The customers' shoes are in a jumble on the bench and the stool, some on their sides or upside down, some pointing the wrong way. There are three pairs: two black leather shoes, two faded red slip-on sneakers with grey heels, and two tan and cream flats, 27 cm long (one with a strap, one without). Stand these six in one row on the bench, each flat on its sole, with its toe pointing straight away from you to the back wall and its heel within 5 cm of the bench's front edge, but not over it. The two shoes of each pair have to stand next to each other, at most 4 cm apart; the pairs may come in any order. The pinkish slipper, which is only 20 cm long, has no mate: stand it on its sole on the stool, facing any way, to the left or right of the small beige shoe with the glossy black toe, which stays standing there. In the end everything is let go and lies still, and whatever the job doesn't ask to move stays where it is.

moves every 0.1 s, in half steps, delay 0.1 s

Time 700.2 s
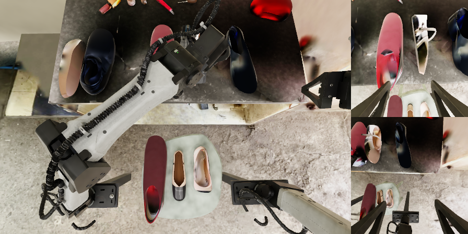C577 R585588287493590544599503509093 L513621319500582557600501498078

L536542569545478479500
L519548576535484480500
L517524575528490481500
L509528566519492489500
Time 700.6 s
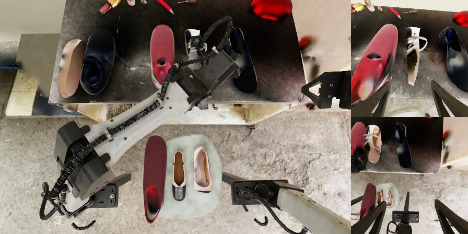C577 R585588287493590544599503509093 L520627323501569572600493505078

L499528548510494496500
L493526535506496500500
L493520525
L490518522
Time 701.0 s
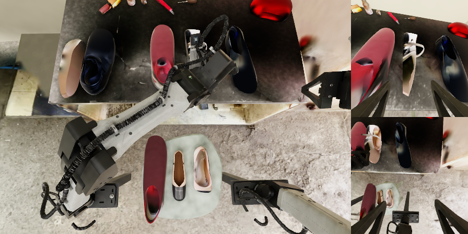C577 R585588287493590544599503509093 L522628328504565576599487506078

L489518520501496504500
L487520519500496506500
L489520518500498506500
L493512514
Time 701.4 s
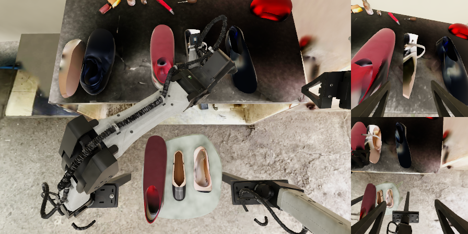C577 R585588287493590544599503509093 L521630329502565576599488507078

L499498508
L505488503
L507486502
L507488502
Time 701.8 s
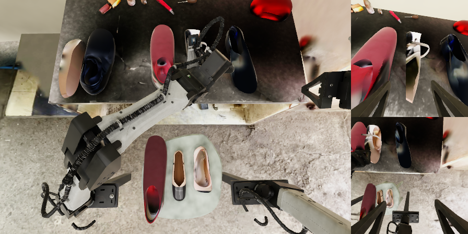C577 R585588287493590544599503509093 L520632330501565576599490508078

L507488502
L506490500
L503496500
hold
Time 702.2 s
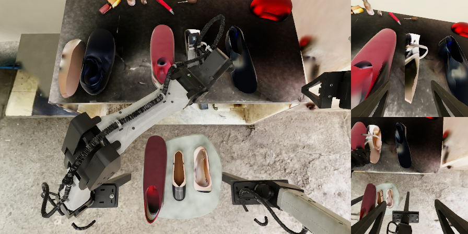C577 R585588287493590544599503509093 L520631331501565576599489507078

hold
L502512506
L505524515
L508548530498500501500
L510572542
L504574544
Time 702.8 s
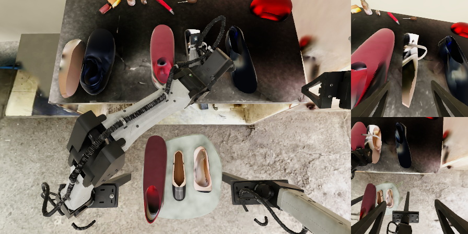C577 R585588287493590544599503509093 L522634333502564577599489507078

L499568538
L499546530
L507530526
L507516518
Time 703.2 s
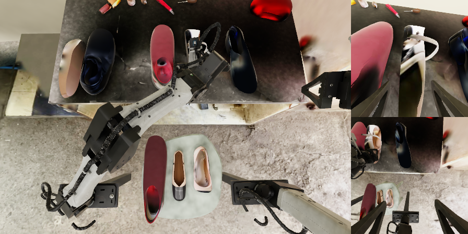C577 R585588287493590544599503509093 L521645338499565576599492509078

L506512510
L502510506
L501510504
L501512504497502497460
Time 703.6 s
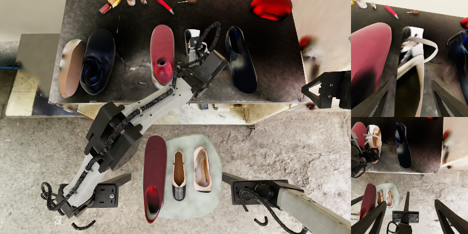C577 R585588287493590544599503509093 L522645340499564577599491508078

L501512502496502498460
L502510499497502500460
L500510497497500500474
L500510497497500500475
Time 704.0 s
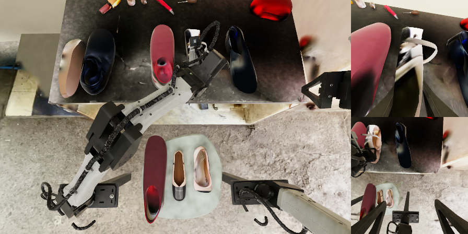C577 R585588287493590544599503509093 L522645340500563577599490508041

L500510497497500500475
L500510497
L500498497
L500484497
L500456497
L500430497
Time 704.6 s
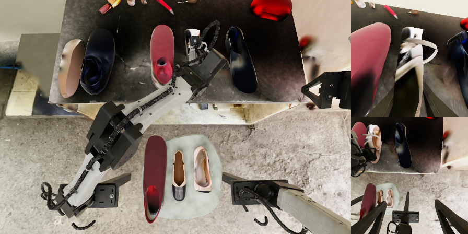C577 R585588287493590544599503509093 L522645341500564577599490508041

L494416490497500497490
L487408485500498494490
L479418481499496493490
L478408484502496490490
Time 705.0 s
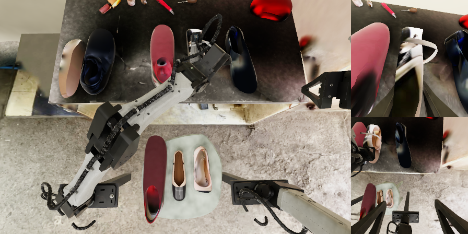C577 R585588287493590544599503509093 L523643339502568573599491506041

L482400492506494489490
L485402492509494489490
L486406493511494491490
L489406494513494491490
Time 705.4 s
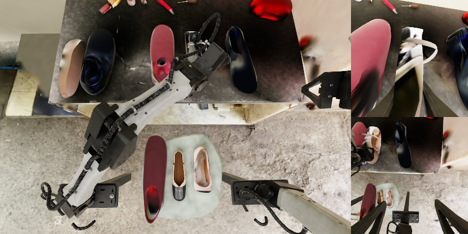C577 R585588287493590544599503509093 L522642338502571571599490507041

L490406495513494491490
L490406495513494491490
L493408498513496491490
L494422500513496494490
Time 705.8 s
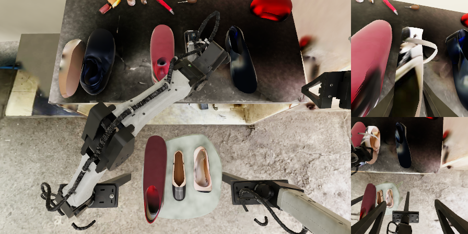C577 R585588287493590544599503509093 L521639338503570571599489507041

L494444500510496496490
L496470501506496500490
L496496501
L497508500
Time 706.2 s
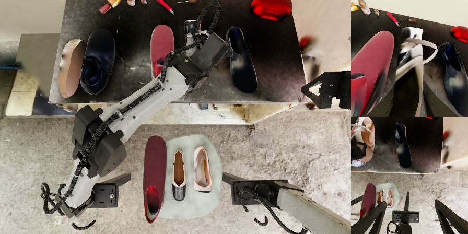C577 R585588287493590544599503509093 L520630338504566575599485508041

L501506502
L503506503
L503504503
L503504503
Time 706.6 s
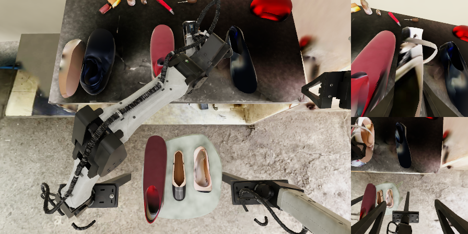C577 R585588287493590544599503509093 L519630338502567574599487509041

L504504502
L504504502
L504504502
L503504503
L503504503
L503506503
L501508502
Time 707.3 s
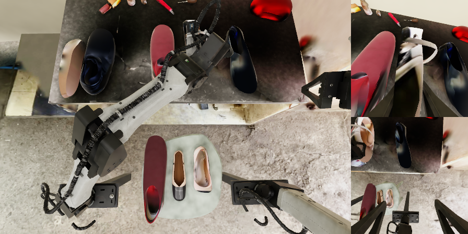C577 R585588287493590544599503509093 L520629338503566575599486509041

L500510500
L500514500
L500514500
R499500498502494499500 L495506494497502497490
R496498498502486496500 L491496487496504490490
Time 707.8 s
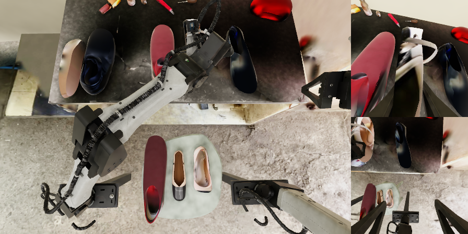C577 R585588287493590544599503509093 L520629338503566575599486509041

R490496498505466490500 L478476466493506477490
R486494496507450486500 L468444448490508461490
R477492498511428482500 L459380440495512439490
R470488499513414481500 L460328442502514419490
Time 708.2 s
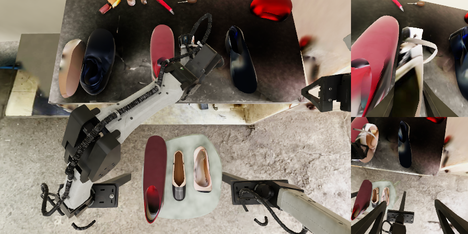C577 R585588287492590543597498523093 L514637331504574567599486509041

R461486504519406479500 L459316440505520414490
R456482507521400479500 L461332433503528415490
R448484519529400478500 L461360425501538428490
R441484527534402478500 L458382418499548438490
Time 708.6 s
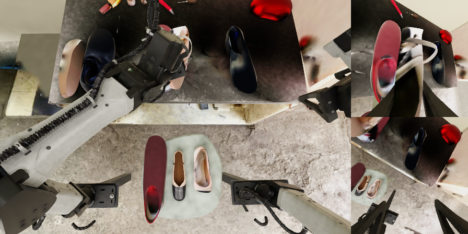C577 R582587287484589543579486560093 L501615322530569566589455507041

R433490542542406482500 L457396423503550455490
R424498550548410485500 L458402428508552469490
R416506559554416493500 L465420441517550496490
R412502566562418499500 L467446447523546520490
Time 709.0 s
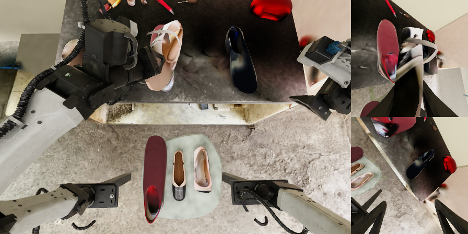C577 R576590292473585546546470583093 L489602316549562561580440497041

R408498574568424505500 L469474461531544545490
R406496578570428511500 L468484475540540561490
R401494581574432515500 L467478489545540564490
R398490581577434518500 L467468499549540563490
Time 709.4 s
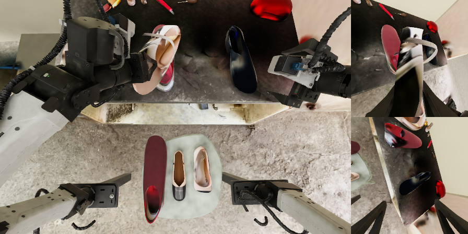C577 R565597303455573552518451585093 L484603312545567558589460478041

R395488580579438521500 L476460500544538554490
R395488580581440523500 L484456500541534544490
R394494579579440524500 L493452498533528532490
R394492576578440525500 L499452496528524523490
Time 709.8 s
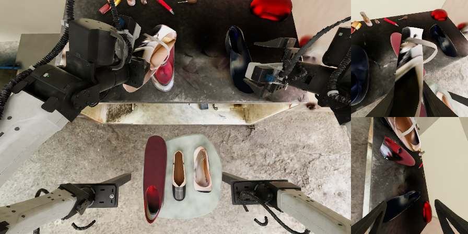C577 R551603315436552556503428570093 L478606314534570562592490461041

R393486572578440525500 L502452493522520510490
R393482563580442526500 L506452492518516503490
R390480553580442526500 L508452491514512498490
R389482546578444525500 L508452491515510495490
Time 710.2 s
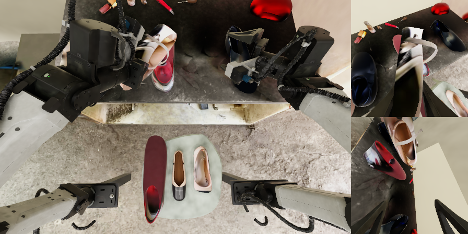C577 R536609329418528550497411546093 L477606314532570564589501455041

R389478540572450522500 L508452491513508494490
R394464539569456522500 L508452491512508492490
R401448533558466518500 L509454492512508492490
R410452525546476513500 L510464494509506492490
